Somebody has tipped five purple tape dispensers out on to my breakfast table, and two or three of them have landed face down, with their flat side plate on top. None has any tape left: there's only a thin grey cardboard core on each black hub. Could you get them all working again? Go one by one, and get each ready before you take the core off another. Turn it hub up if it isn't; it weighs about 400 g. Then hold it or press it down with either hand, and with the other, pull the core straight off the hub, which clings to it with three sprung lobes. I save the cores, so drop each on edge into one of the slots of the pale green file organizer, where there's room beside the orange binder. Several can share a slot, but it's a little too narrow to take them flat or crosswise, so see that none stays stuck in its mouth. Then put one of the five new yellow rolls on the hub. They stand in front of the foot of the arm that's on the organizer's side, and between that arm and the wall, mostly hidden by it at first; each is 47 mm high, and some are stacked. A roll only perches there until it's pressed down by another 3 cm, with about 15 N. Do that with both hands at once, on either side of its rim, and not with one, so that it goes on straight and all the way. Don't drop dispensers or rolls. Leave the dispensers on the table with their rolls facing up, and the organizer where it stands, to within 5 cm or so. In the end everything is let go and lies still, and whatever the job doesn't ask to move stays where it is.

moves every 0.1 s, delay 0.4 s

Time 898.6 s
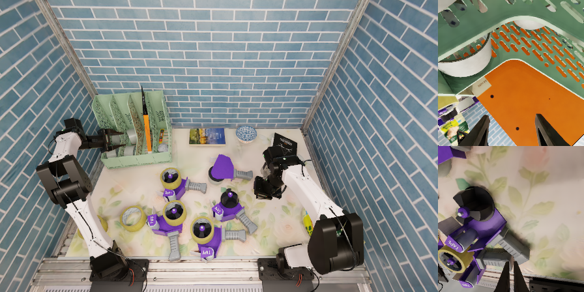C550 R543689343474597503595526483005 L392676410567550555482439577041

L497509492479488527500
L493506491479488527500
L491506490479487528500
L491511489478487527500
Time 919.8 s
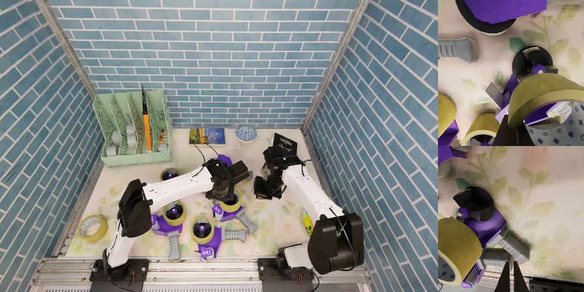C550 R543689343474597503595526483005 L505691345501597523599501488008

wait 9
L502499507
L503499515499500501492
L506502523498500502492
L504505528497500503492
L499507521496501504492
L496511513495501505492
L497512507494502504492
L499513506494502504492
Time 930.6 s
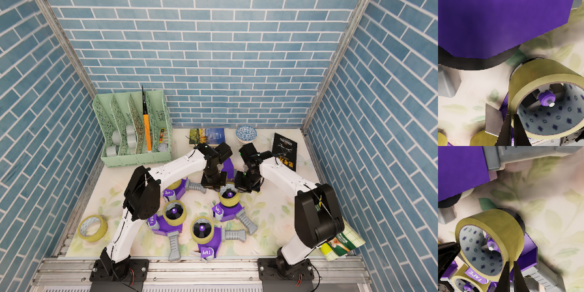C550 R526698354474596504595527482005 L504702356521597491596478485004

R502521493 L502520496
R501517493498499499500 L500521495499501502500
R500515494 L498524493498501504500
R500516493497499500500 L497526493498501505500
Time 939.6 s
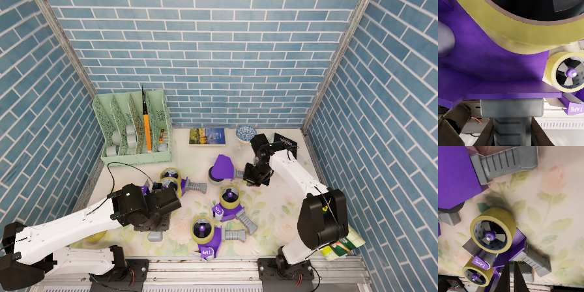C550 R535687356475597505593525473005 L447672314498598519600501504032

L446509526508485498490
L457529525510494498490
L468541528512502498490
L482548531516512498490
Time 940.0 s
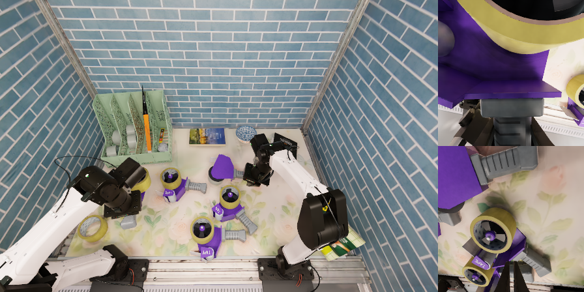C550 R535687356475597505593525473005 L424667321492599514595504530032

L489548535520517499490
L495539538522520500490
L498529539523519501490
L499516541523517501490
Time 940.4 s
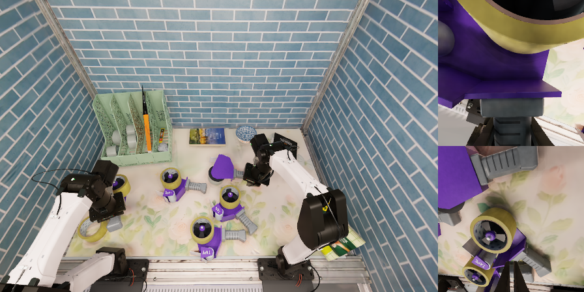C550 R535687356475597505593525473005 L410685320491599506591506541032

L500508540523514501490
L500496538521509501490
L500488536520506500490
L500483534518503500490
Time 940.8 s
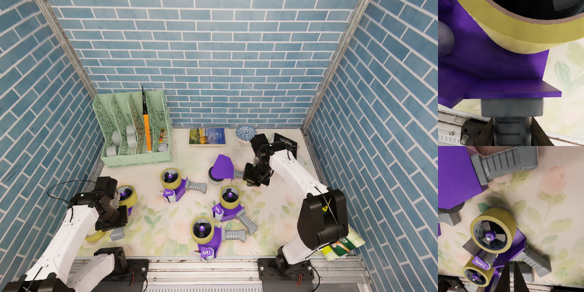C550 R535687356475597505593525473005 L408703320494599510597503525032

L501483532517501500490
L501484529516501499490
L501484528515501499490
L501485526514500499490
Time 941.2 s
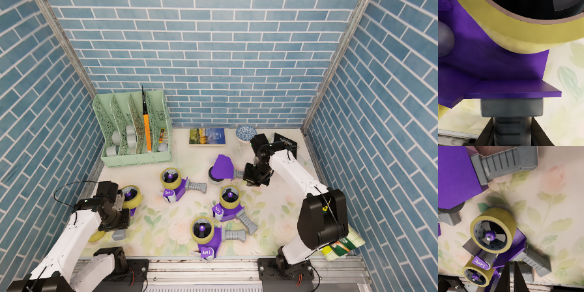C550 R535687356475597505593525473005 L408706322495599515598502518032

L501487522511500500490
L500489517509500500490
L500491513506500500490
L499492510505500500490
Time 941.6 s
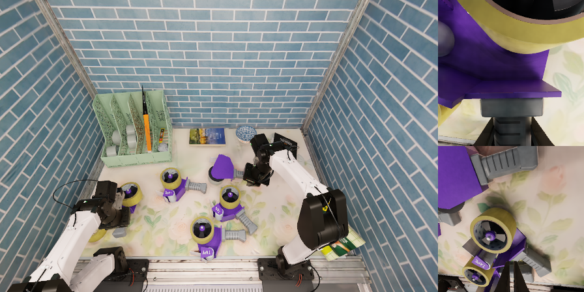C550 R535687356475597505593525473005 L408705325496598521598501517032

L500495506
L500498502
hold
hold
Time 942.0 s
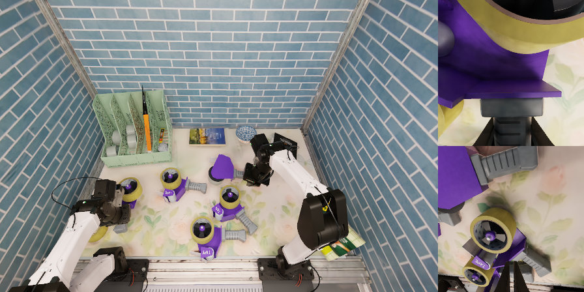C550 R535687356475597505593525473005 L408703328496596527599500517032

hold
L500508499
L500515498
L501524497500500500490
L501534495500500500490
L501535493
L500530495
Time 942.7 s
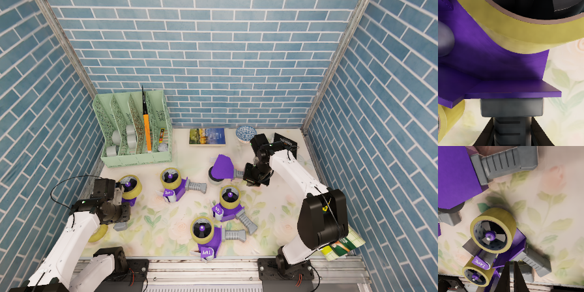C550 R535687356475597505593525473005 L408702330496595530599499517032

L500523500
L500521501
R500499500500502500540 L500521500
R500498500499503500540 L500522497
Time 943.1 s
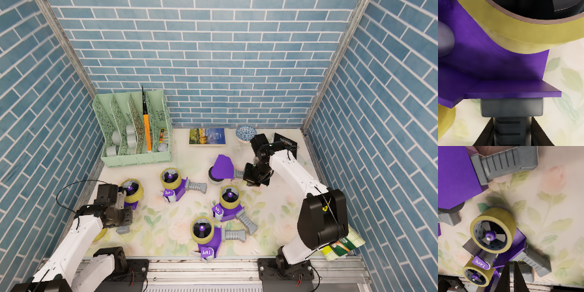C550 R535687356475597505593525473005 L408711328496596529599499517032

R500495501498505501540 L500518496
R501493502498507502521 L500514495
R501492505497510502512 L500510495
R501490509496512503500 L500510494
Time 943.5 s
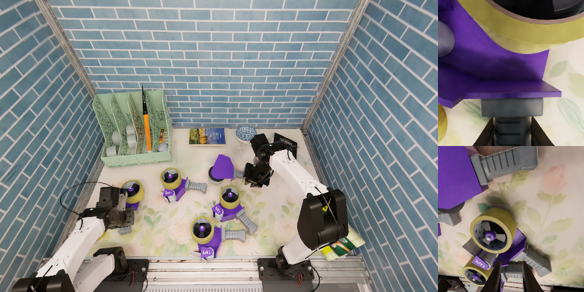C550 R535687356475597505593525472044 L408714329495595531599499517032

R500491513495514504500 L500511493498499500533
R500496514494515505500 L500511492498499500533
R500500513492516506500 L501510492497500500528
R500502513492517506500 L501514482492499500500
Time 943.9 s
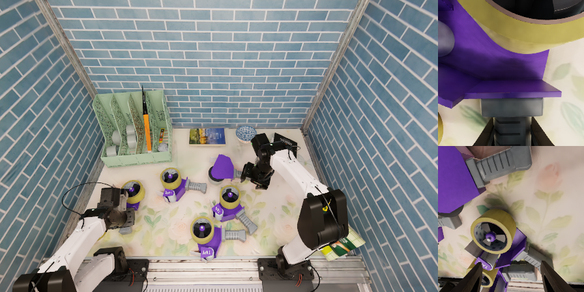C550 R536686357475597506590525464064 L408715330495595532599499517032

R499501515493518507500 L502507476490499499500
R499501516493518507500 L502496477491499499500
R499502516493518507500 L503478476493500500500
R499502517493518507500 L503462477495500500500
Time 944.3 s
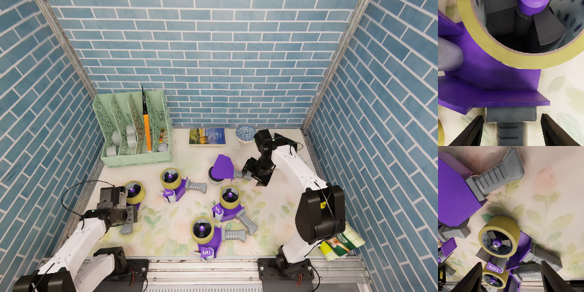C550 R537686361472596505582526449064 L408715333495592538599499517064

R498503517493518507500 L507451481494501495500
R498503518494518507500 L510450480490501490500
R498503519494518507500 L522453483485503482500
R498504519494518506500 L533456486482505475500
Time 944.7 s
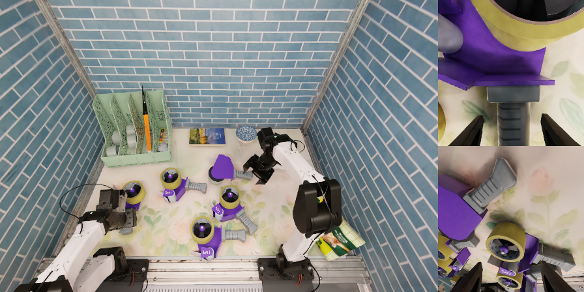C550 R538688365469595503570525434064 L408710329495593536598499518064

R498504519494519506500 L544457490482506470462
R498504519494519507500 L549456493482506468462
R498504518494519507500 L552455494483505467480
R498505519494519507500 L554453494483505466500
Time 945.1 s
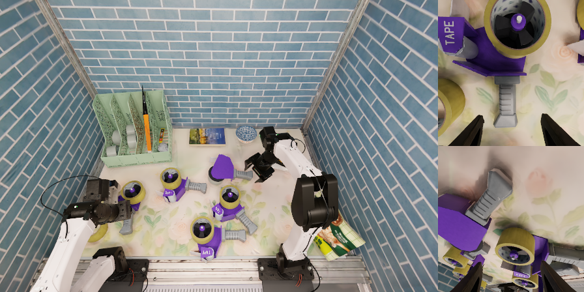C550 R539690369465594503556523421064 L411692330505594533598489518064

R498506519494518507500 L556452494484504466500
R498506519494518507500 L557451494483504466500
R498506519494519507500 L557450495483504465500
R497507518494519507500 L556448497483503465500
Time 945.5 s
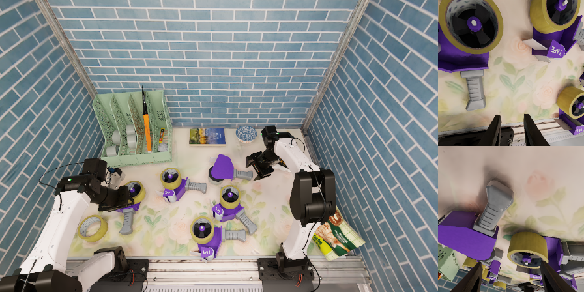C550 R540692373462592504539520410064 L423678334532592520592464516026

R496507517494518506500 L555447498483503465500
R495508516494517506500 L555445498483503465500
R495508514494516506500 L553445499482503465500
R495508513495515506500 L551444500482503466500
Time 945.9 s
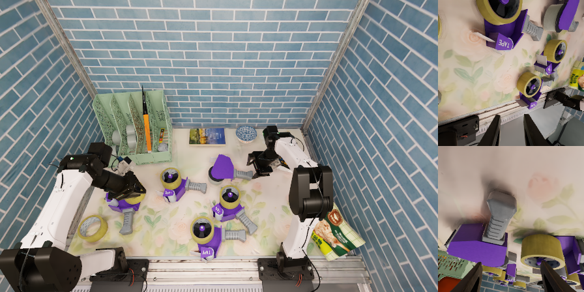C550 R540695377459591506521516404064 L438665338559580509579441517026

R495507510496513505500 L545449500483502469500
R495507507496510505500 L540452500485502471500
R495509503495508504500 L530461499487501477500
R495510501495506504500 L523467500489501481500
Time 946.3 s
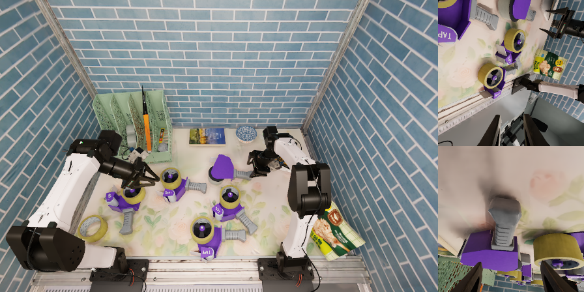C550 R540698380457590508505512401064 L453652342580560499559422521026

R496509500495504503500 L514476499492501487500
R497508499496503502500 L509482498494501490500
R497507498496501502500 L506487497495501493500
R497506498497501502500 L505489497496501494500
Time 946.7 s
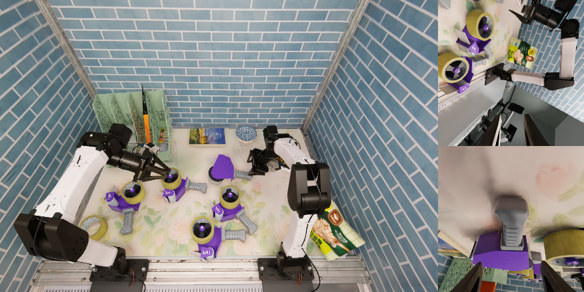C550 R539698383455589511496511401064 L463642343590543493543414529026

R498507498497500502500 L504490496496501495500
R498506498497500501500 L504491496496501495500
R498504498 L503492496497501496500
R499501499 L502494497497501497500
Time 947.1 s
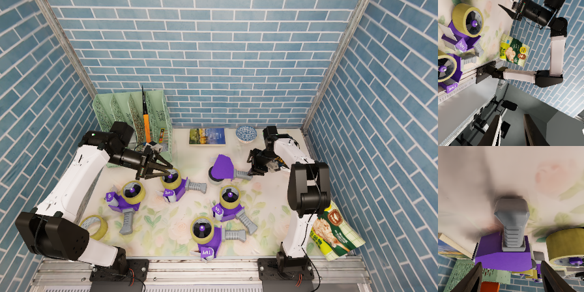C550 R539698383455589511494510401064 L464640343592539492539413531026

L501497498
hold
hold
hold
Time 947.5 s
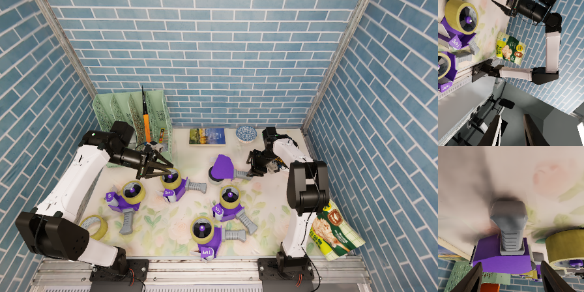C550 R538700382454588509493507400064 L465638343593535491536412532026

hold
hold
R498504500
R496510500
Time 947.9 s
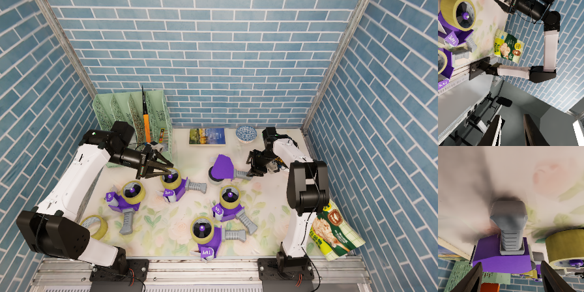C550 R538700382454588509493507400064 L465638342594534490535413534026

R492519500
R489529499
R487531499
R487527502
R489521505
R489519506
